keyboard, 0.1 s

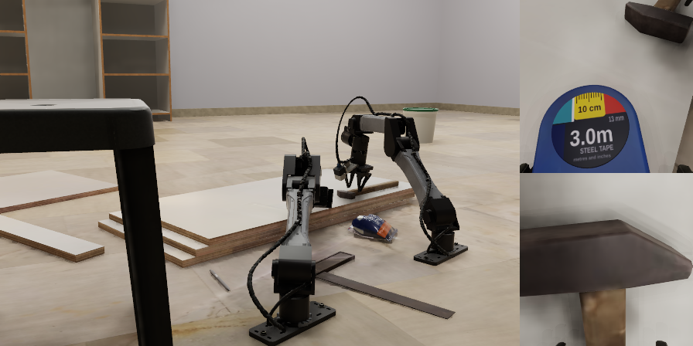R 351 404 1894, -8 99 10, -63 -12 77, 51. L 194 416 1710, 32 43 84, 94 -3 -34, 83. Camera 503, 0 18 98, 100 0 0

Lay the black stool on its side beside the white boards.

R> d6 r17 s17 e4 j1 L> a14 r13 s20 k2 l1
